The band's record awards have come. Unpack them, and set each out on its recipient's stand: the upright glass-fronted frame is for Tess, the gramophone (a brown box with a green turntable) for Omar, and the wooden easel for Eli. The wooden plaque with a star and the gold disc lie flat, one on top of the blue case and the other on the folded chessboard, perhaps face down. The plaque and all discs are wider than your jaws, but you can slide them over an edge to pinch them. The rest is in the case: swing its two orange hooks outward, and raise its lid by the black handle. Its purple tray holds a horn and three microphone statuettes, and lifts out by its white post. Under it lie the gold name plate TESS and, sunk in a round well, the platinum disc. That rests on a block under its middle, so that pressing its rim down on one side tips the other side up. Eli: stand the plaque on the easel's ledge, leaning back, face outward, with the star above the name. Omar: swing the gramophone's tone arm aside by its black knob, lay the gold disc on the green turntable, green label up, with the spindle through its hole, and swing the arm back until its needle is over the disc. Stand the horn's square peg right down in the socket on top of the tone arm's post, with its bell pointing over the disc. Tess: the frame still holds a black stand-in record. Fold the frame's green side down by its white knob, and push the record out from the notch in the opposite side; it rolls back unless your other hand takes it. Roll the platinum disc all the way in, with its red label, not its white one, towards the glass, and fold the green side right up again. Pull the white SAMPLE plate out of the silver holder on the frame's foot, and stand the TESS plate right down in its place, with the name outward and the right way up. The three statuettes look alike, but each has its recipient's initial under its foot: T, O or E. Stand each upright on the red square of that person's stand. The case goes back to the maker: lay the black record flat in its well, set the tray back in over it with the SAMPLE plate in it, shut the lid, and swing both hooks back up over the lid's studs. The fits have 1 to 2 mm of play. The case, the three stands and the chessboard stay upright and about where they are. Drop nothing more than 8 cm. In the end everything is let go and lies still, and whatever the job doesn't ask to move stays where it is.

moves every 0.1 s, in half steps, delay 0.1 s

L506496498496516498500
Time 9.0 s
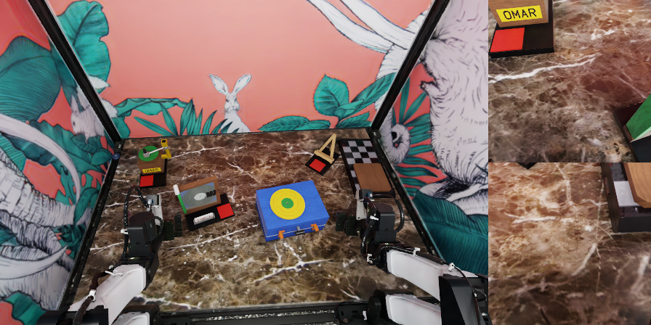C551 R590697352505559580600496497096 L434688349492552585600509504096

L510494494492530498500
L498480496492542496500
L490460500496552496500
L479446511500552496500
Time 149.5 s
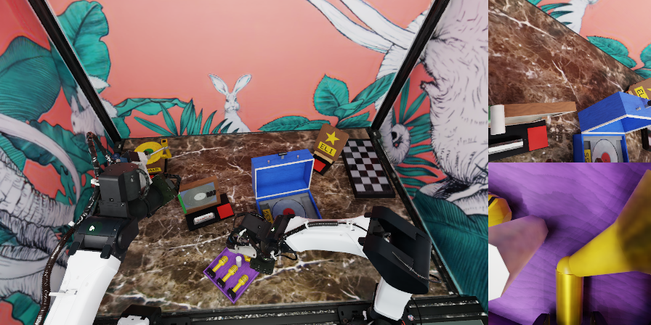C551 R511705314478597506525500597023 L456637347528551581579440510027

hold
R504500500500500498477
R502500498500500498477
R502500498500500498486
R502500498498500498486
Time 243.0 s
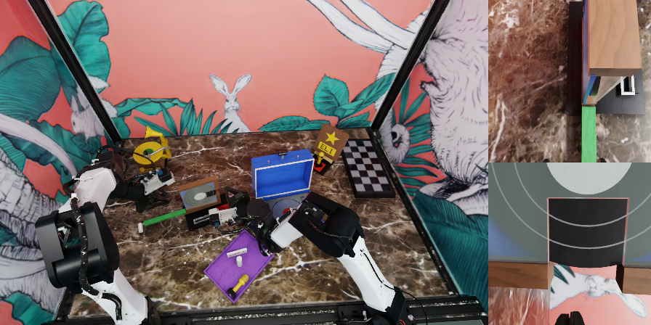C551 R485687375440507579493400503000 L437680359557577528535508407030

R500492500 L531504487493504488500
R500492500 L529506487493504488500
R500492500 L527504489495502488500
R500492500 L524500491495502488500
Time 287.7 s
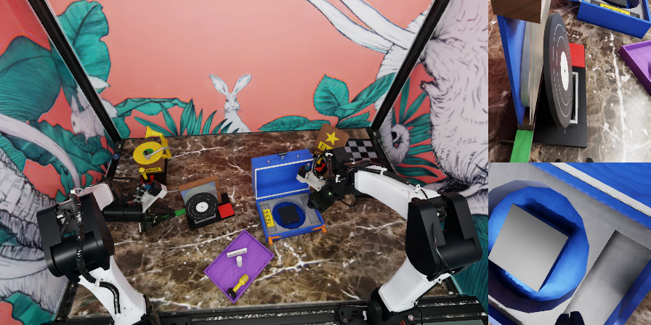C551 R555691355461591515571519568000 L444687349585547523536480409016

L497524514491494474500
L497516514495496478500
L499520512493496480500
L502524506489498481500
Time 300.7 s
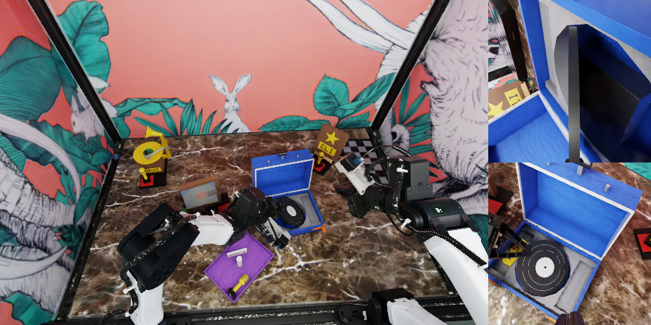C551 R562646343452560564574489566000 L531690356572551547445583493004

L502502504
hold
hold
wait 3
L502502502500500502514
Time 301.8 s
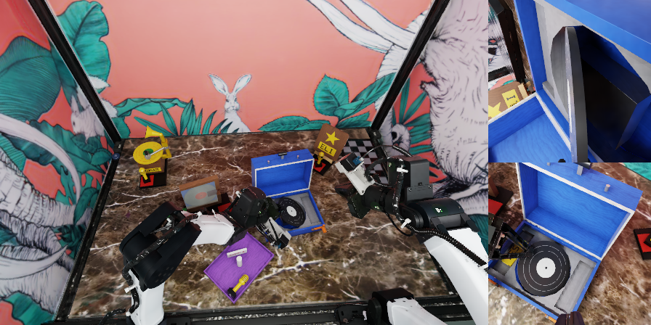C551 R562646343452560564574489566000 L531690356571552547445583492012

L500496502
L500496502
L494508502502500500506
L486522501502500500506
L482532497500500500500
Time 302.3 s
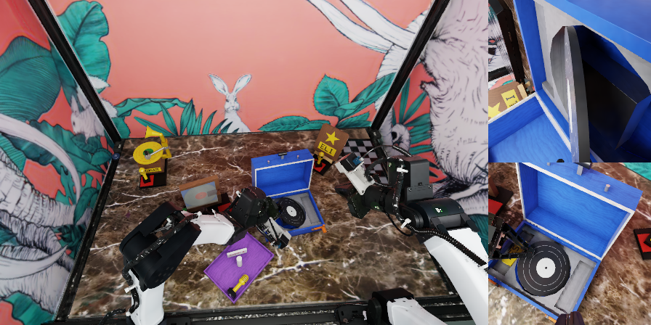C551 R562646343452560564574489566000 L531690356571552547445583493015

L480542493
L471526483496502504500
L465502476
L463486472
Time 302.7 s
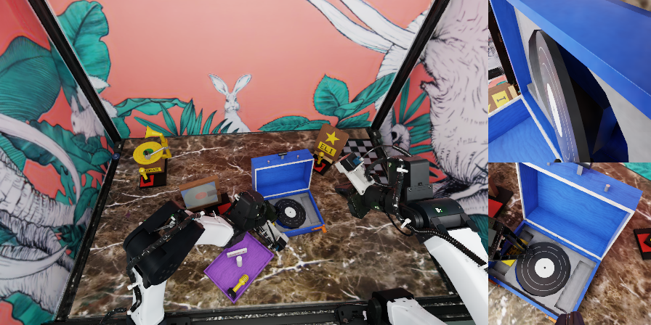C551 R562646343452560564574489566000 L529695356570554547443582491017

L461472468498504500500
L465460470
L463458468498504500500
L463458466
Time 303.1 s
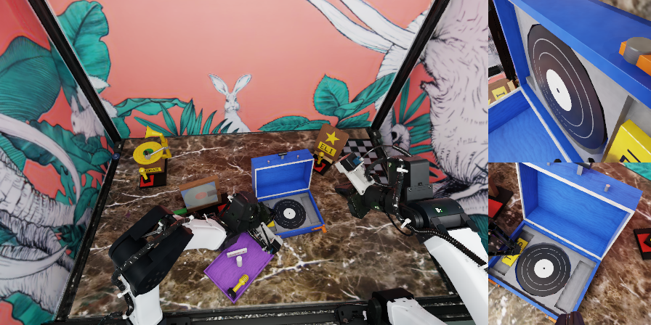C551 R562646343452560564574489566000 L524691353570554547443582491017

L461458468494502500500
L451458474490488490500
L439462479485474481500
L427468481477464475513
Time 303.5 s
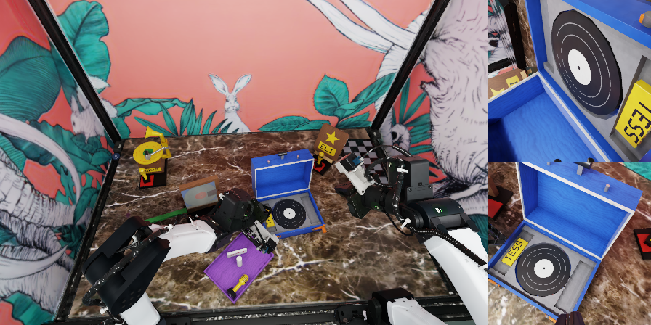C551 R562646343452560564574489566000 L519683350570552549445583490017

L421466486475456473513
L416466490475452471507
L414468490473450471500
R488520501495492486500 L416478488473452471500
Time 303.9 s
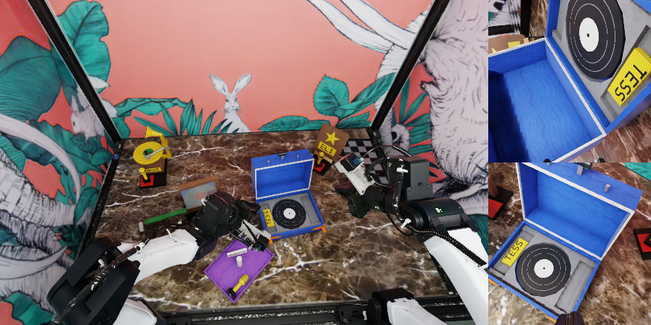C551 R562646343452560564574489566000 L508676348566548558460588473029

R476540503491484472500 L416484490475452471500
R462558504486476461540 L416496488475452471500
R458562504484472455540 L417504486473452471500
R460558504484472455540 L417508486473452469500
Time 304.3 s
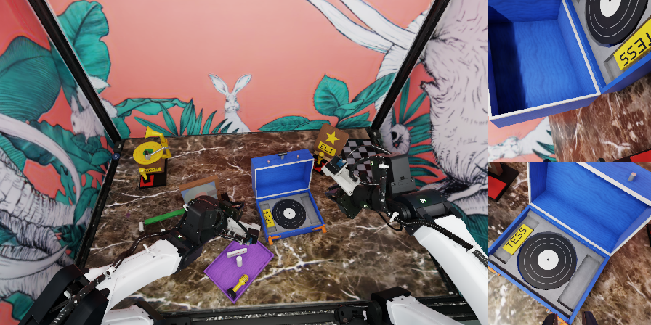C551 R557652344454570555566485573026 L496672347558545568480589458029

R462556504486470455540 L417512486475452469500
R462556500486470455537 L417516486475452469500
R462556498486470455518 L417520486475452469500
R462556498484468455500 L417524486475452469500
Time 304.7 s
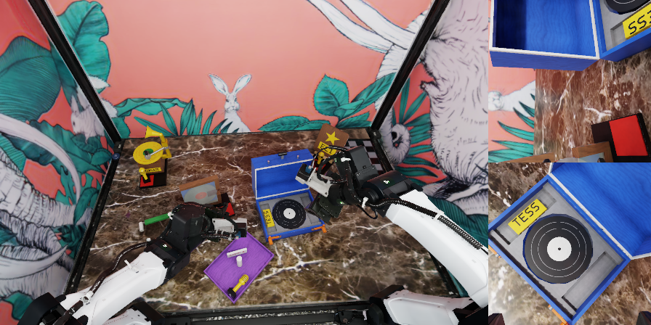C551 R549662345463583541549480585081 L485671346548545576504585447029

R464556498484468455500 L419528484475452469500
R466556496482468455500 L419532482475452469500
R466558492482468453500 L421534482475452469500
R468558491482468453500 L421536482475452469500
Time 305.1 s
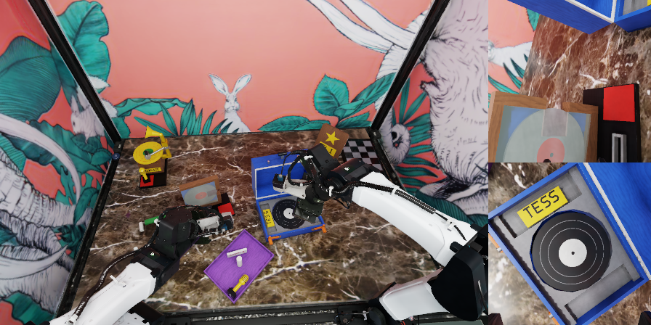C551 R541670347475593528529479593082 L473673345537546581529577443029

R470558491480468453500 L423538482477454469500
R474556489480468453500 L425540481477454469500
R478556489478466451500 L427540479477456469500
R479556487478466451500 L429538481477456467500
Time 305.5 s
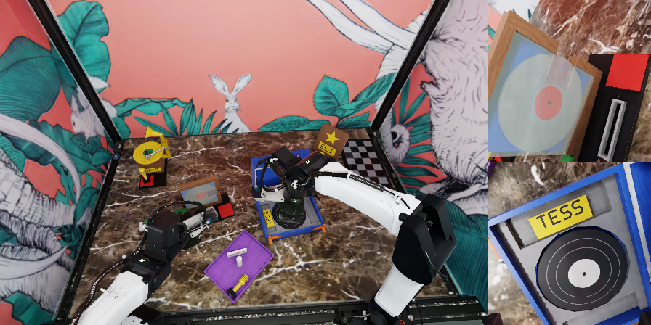C551 R532678348490598518510483598082 L462676343525550583552566445029

R477556487476464449500 L427538481477456467500
R473558487476464449500 L427536481479456467500
R471560487476464449500 L429534481479458467500
R483552483478470455500 L445530481483464469500
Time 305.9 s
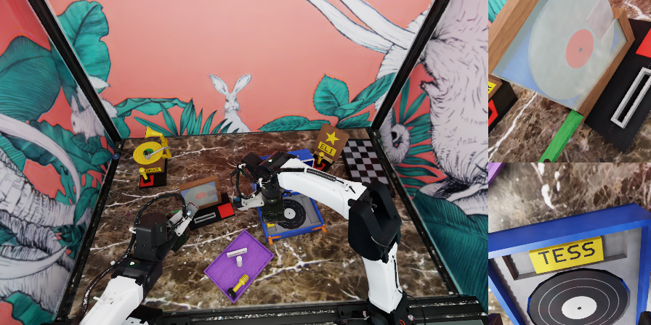C551 R523687350507599510490490599082 L449679342511554583573553456029

R495542482480474459500 L459524484485472471500
R515522483483482467500 L463524484485472469500
R523508489487488473500 L455524486483468467500
R529490489491494484500 L447524488482464465500
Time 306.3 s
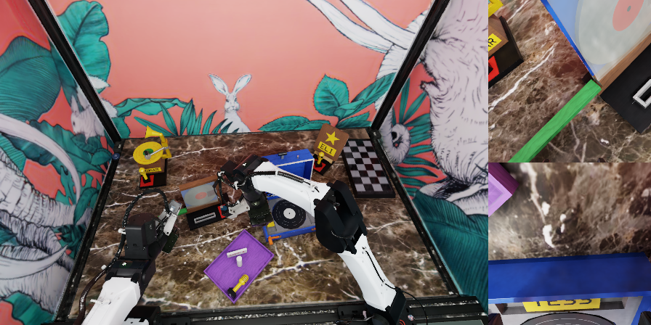C551 R517693352519598507479497598082 L440683340502560580586540468029

R527478489492496490500 L444518489484462463500
R527484487492498492500 L442512491486460463500
R523486485492498492500 L444512491488462465500
R521486485492496492500 L442514491488462465500
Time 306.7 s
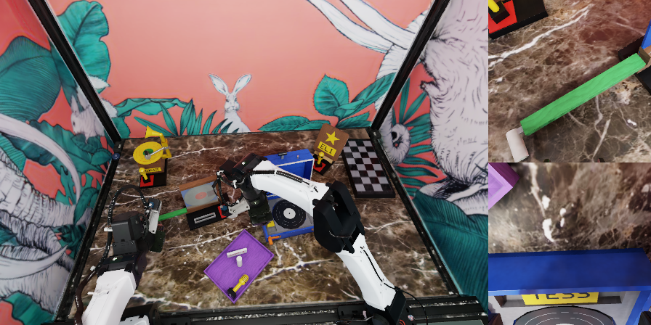C551 R517692352520598507478497597082 L429687339494568573596523486029

R521486485492496492500 L446514492487464467500
R519486485492496492500 L464508494491474476500
R519488485492498492500 L472504497495480480500
R517490487494498494500 L476504499497482482500
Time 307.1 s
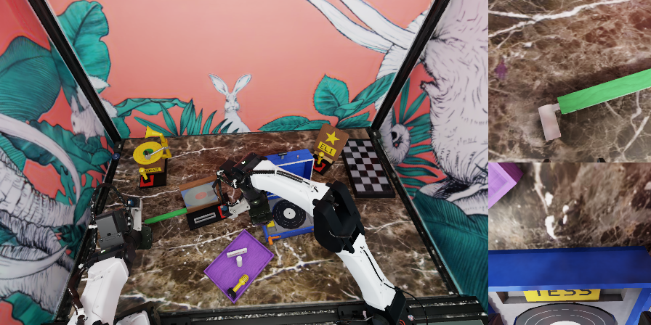C551 R517691351521598506477499597082 L419689337490575566599510504029

R514494491496498496500 L472504499497482484500
R508496494 L478502499497484486500
R506496496 L482500499499488488500
R504498498 L488498499500490490500
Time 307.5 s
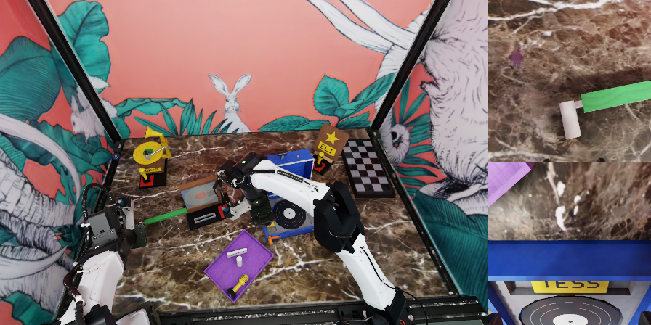C551 R519691350523597505476501597082 L415690337488578562599505513029

R504498498 L498504500500496494500
L506508500
L508512502500502500500
R498498504 L508514502
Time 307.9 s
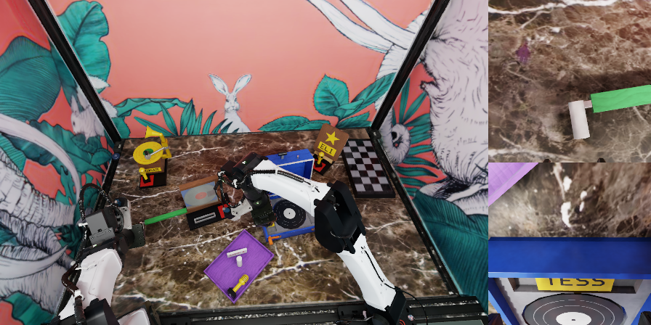C551 R520690350524597504476502597082 L413691337488579561599503516029

L506512500
L504510498
L502510494
L504512494
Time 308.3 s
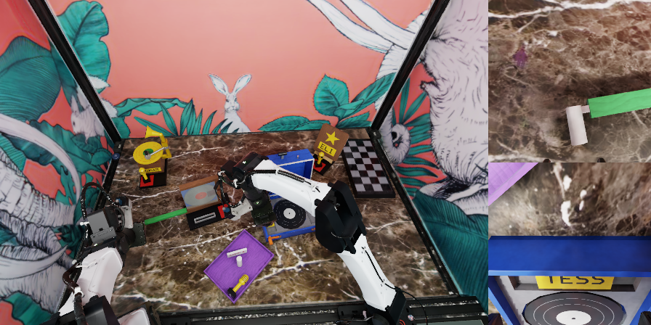C551 R520690350524597504476502597082 L414691338488578561599503515029

L504512492
L504512492
L504510492
L502504498
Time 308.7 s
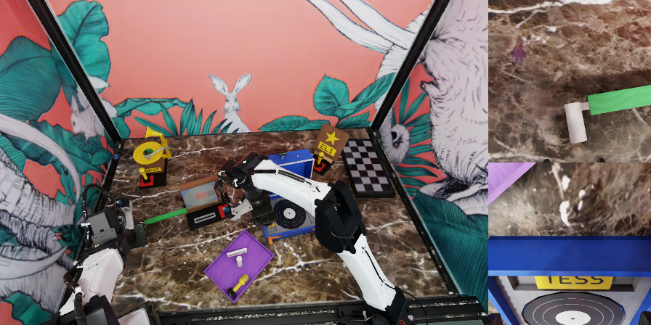C551 R519690350523597504476501597082 L414693337488579561599503516029

hold
hold
hold
hold
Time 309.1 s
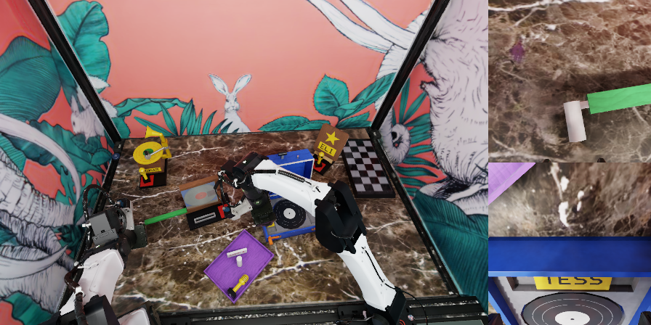C551 R519690350523597505476501597082 L414693337488578561599503516029

hold
R504516506502500502500 L497510512502500502500
R508528510 L493520522504500502500
R512532511504500502500 L493524526
R512528507 L493524522
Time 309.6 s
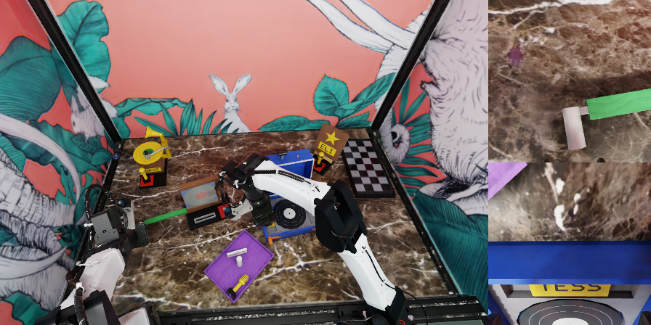C551 R520693351523597505476501597082 L414695339488578561599503515029

R506522504 L495516520
R502516502 L495514516
R502516502502500502500 L495516512
R504516500 L496516510500500500500
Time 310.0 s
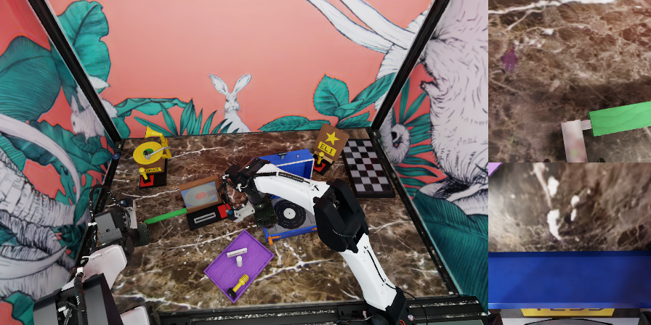C551 R521697351523597506476500597082 L414698341488578562599503516029

R506512498 L498514508
R506516494498498498500 L500514506498502498500
R506516492496498496500 L500514502
R504512492 L500512500
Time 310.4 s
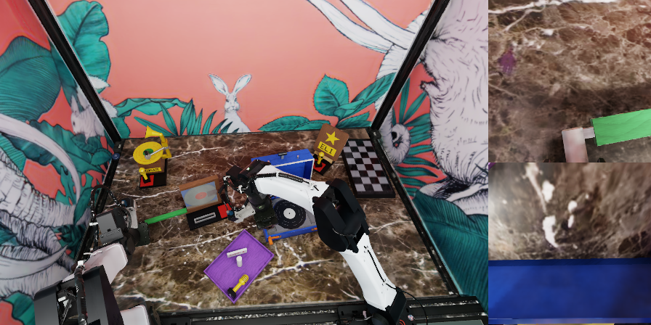C551 R522699352522597506477499597082 L413700342488577562599503516029

R504512492 L502510500
R504512492 L502508500
R504512492 L504508500
R504512492 L502508500
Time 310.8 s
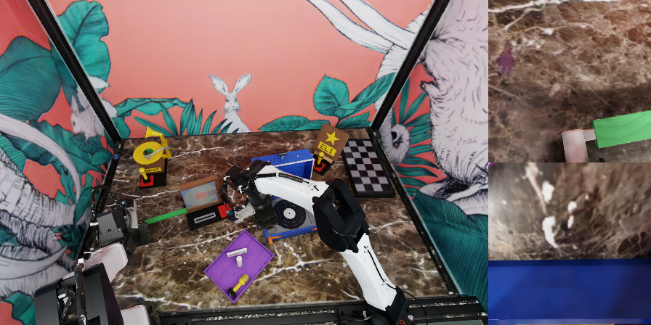C551 R521699352522597506477499597082 L413700342487577562599503516029

R504512492 L504508500
R504512492 L502506498
R506512494
R504510494
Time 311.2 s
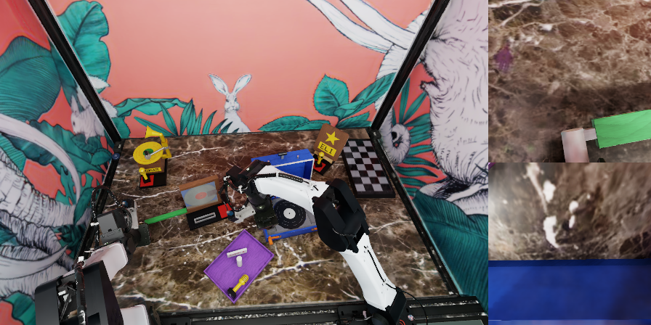C551 R522699351523597506476500597082 L413701342488578561599503516029

R502508496
R502506498
R502506498
R502506498
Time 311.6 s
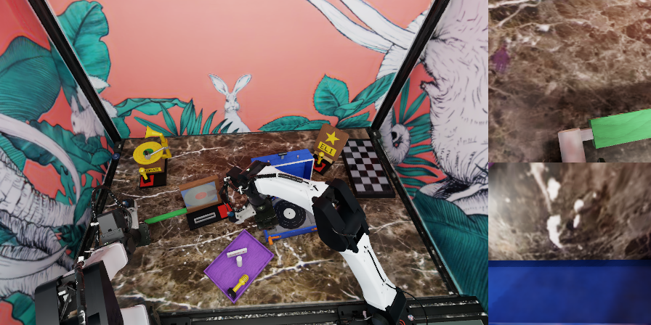C551 R522700351523597505476500597082 L414701342489578562599502515029

R500506498
R500504500
R500504500
hold
hold
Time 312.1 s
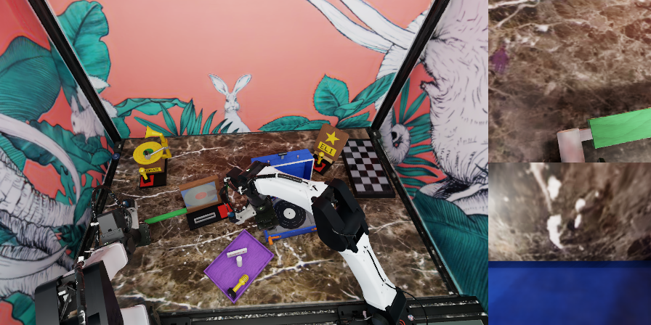C551 R523700351524597505476501597082 L414701342489578562599503514029

hold
R498500500498500502460 L500500500498498500481
R500500500498500502460 L500500500498498500481
R498500498498500500460 L500500500498498500489
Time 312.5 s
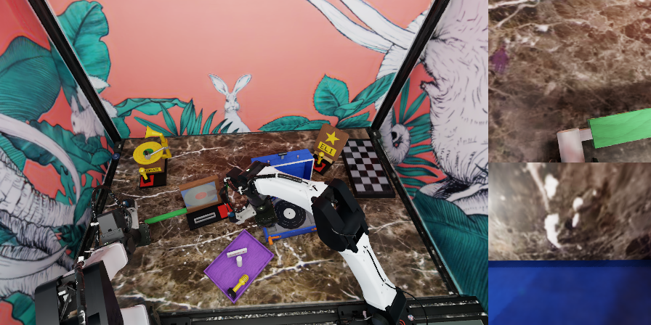C551 R523700351524597506476500597064 L414701342489578562599502514019

R498500498498500502460
R498500498498500502460
R498500498500500502460
R502468494498500500490 L503482488492496498506
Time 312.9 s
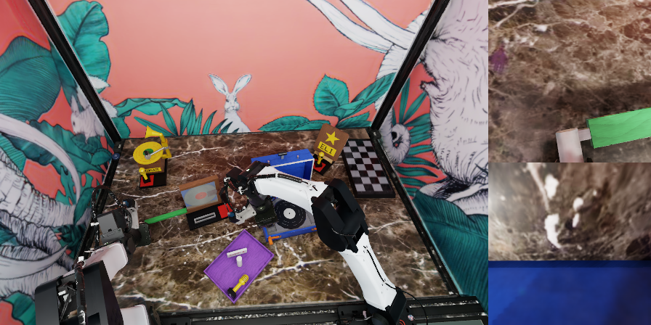C551 R523700351524597506476500597063 L414701342489578562599502514015

R504436490496500498490 L507464478484496495500
R504434494 L517436481486496497500
R500446500500500500490 L523424481488494499500
R504466498502500500490 L527424481488494499500
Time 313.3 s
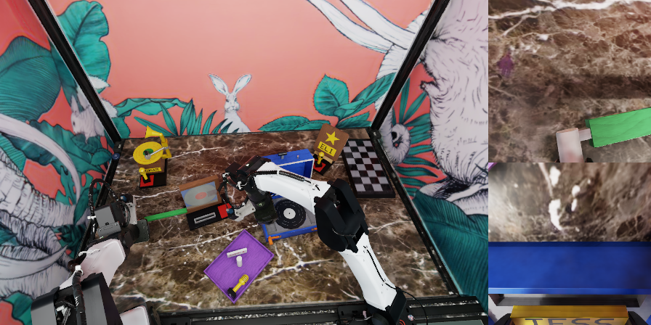C551 R522694352524597505476501597063 L415694342489580560599502515015

R506478496 L531428487490492500500
R504480500 L534432494494492500500
R502482500 L534434498496492502500
R502482500 L540438504496492502500
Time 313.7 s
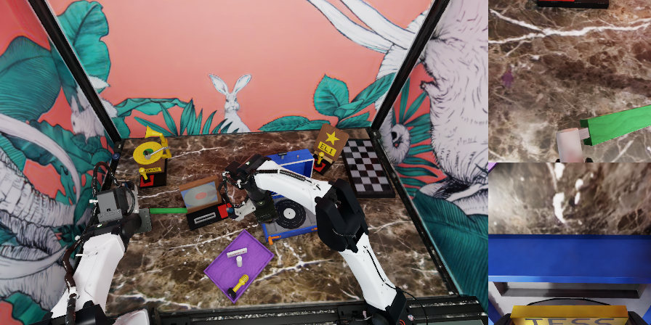C551 R522693351524597504476502597063 L421681344488580559599503516015

R502482500 L547438512498492502500
R504482500 L545444514500492502500
R502482500 L549452518500492500500
R502482502 L553458522502494500500
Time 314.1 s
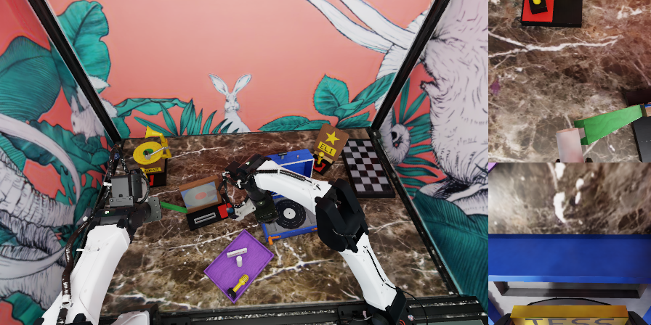C551 R522693351524597504476502597063 L429671347487580559599504516015

R502482502 L557458525504494500500
R502484504 L563464529504496500500
R500484502 L569468531
R500490502 L571470533506498498500
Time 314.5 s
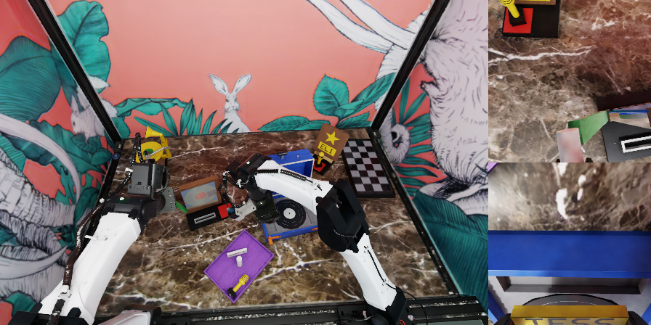C551 R522692351524597504476502597063 L440665351487580559599504516015

L555478527506500498500
L539484520506500498500
R500504500 L523492515
R500504500 L519498513504502498500
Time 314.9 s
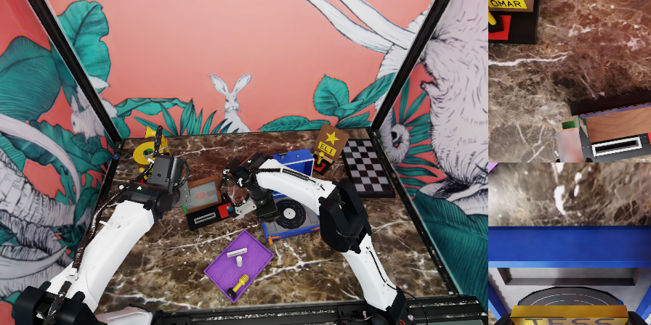C551 R522691351523597505476501597063 L449664354487579559599504516015

R500504500 L512498511
R500504500 L508498508
R500504500 L508498508
R500504500 L508498508
R500504500 L508498508
R500504500 L508498508
R484496503505510512490 L506498508502502500516
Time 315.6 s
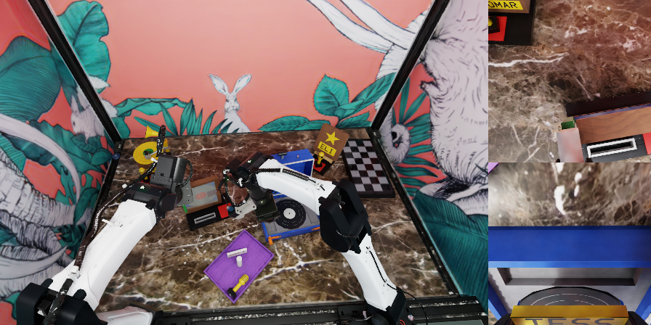C551 R522691351523597505476501597063 L450664355488579560599503516015

R466488504513518525490 L504498506502502500516
R456476506518526537490 L501474486500502500510
R448462508524530545490 L500446464500500502500
R452460508520524539490 L498444462
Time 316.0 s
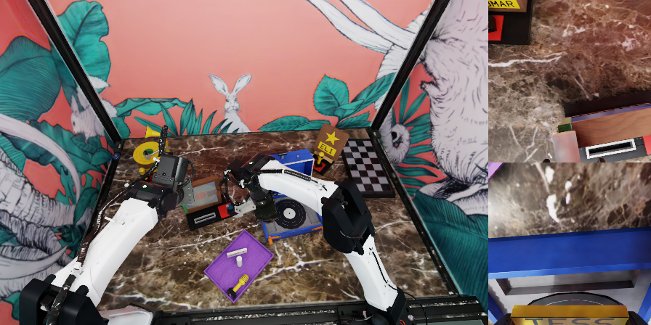C551 R521691351518598508483495598063 L451664355488580559599504515030

R448458510522526543490 L498444466504498500500
R444462505522528545490 L491456474504496500500
R444460501522530549490 L469472469506488500500
R436450505526532553490 L446480463510480498500
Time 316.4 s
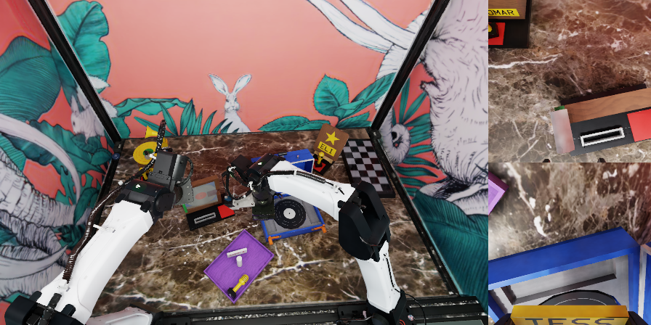C551 R517686351503599516498484599063 L452657352490579561599503513030

R432444509528534555490 L430478455514474499500
R431446511530536555490 L420484448512470499500
R430452509527536557490 L422486448512472499500
R430458509527536557490 L422488446512472499500
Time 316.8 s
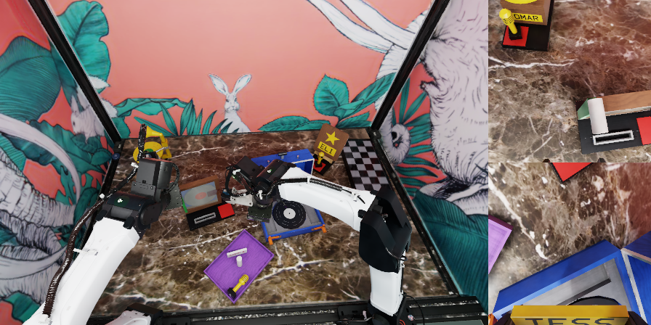C551 R512681349488595528517474595063 L444652347486574566598499522030

R427460515529538557490 L428488451510474498500
R423458523531538559490 L440484457510478498500
R421454530533538560490 L461494470504486498500
R420450536535538562490 L479506479500492500500
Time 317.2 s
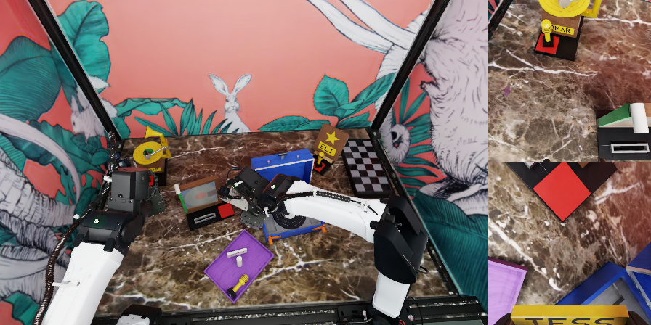C551 R504681347475588539536471589063 L434648341479568570594496533030

R416466536535540562490 L491516484496496500500
R412484532535540562490 L495518486494496500500
R413488530533540562490 L495514488
R414486532533540562490 L495512488
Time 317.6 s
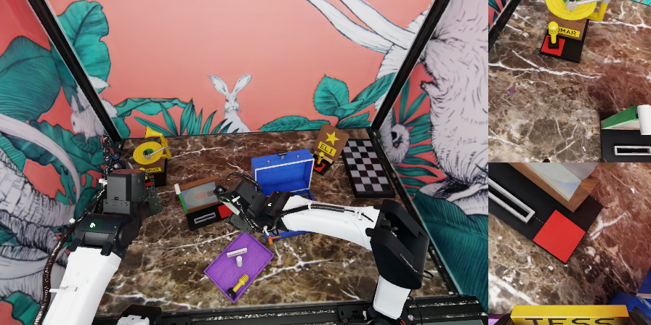C551 R495682348465577554555470578063 L433647340478568570594495534030

R418494534533542562490 L495512488
R422500533531542559490 L494508490
R425500531531542561490 L494502494
R425496531531542563490 L496498498
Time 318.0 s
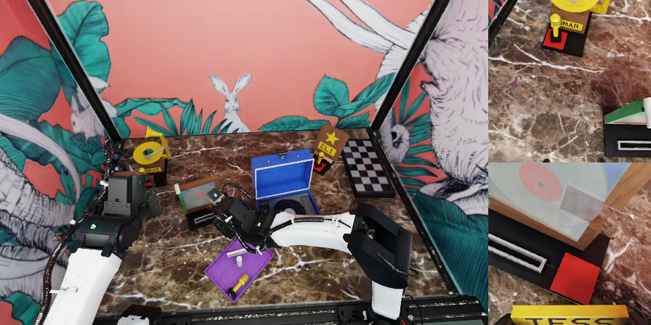C551 R485686349461561568572475564063 L433649339477569568594496535030

R425498529531544563490 L496498500
R429500525531542561490
R441488523528534553490
R447474522524528549490
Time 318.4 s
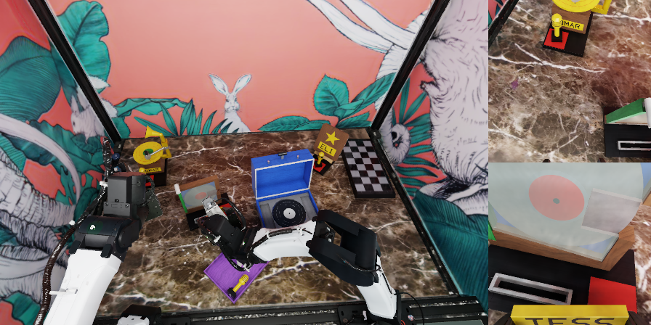C551 R475694350463547580585482550063 L433649339477569568593496536030

R453464522522524545490
R455468520518522541490
R461482512517518533490
R470490509513516527490
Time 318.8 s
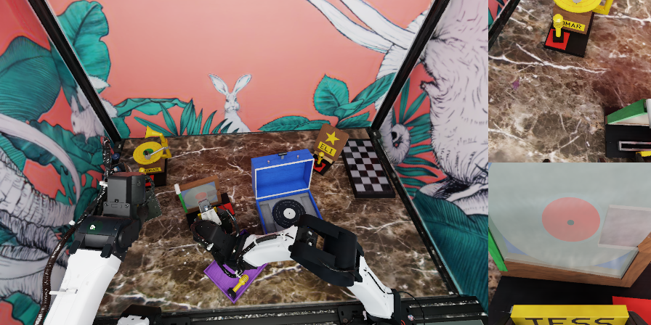C551 R469694352465536586591490541063 L433649339477569568593496536030

R474490507511512525490
R482490509509510520490
R485492511509508516490
R489496512507506514490
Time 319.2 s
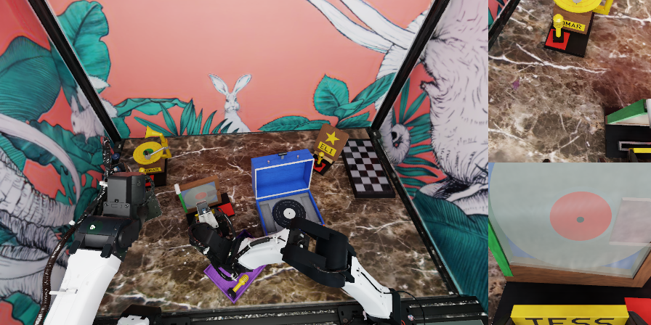C551 R467695352466533588592493538063 L433649339476569568593496536030

R489498512507506512490
R490494510507506512490
R490490510507504512490
R489488512507504514490
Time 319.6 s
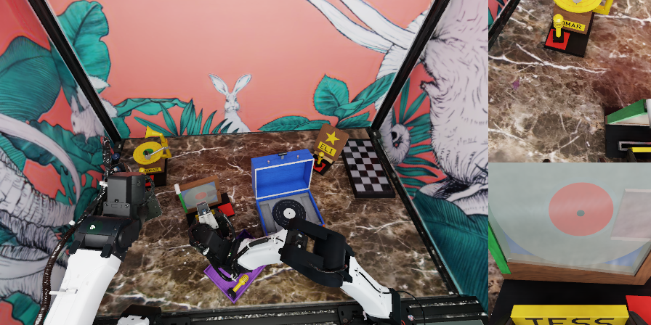C551 R467697352467533588592492538063 L433649339476569568593496536030

R489488512507506514490
R490488510507506512490
R492488508506504510490
R494488506504504510490
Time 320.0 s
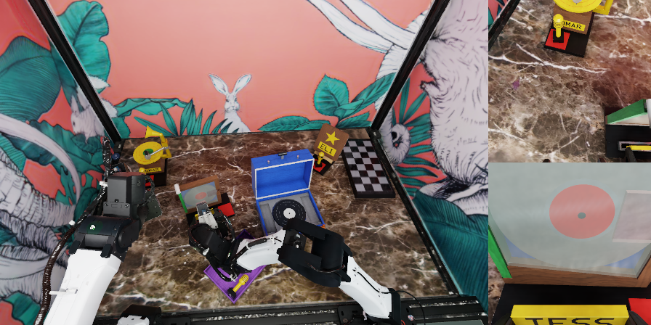C551 R466697353467531589593493537063 L433649339476569568593496536030

R496486504504502508490
R496492504
hold
hold
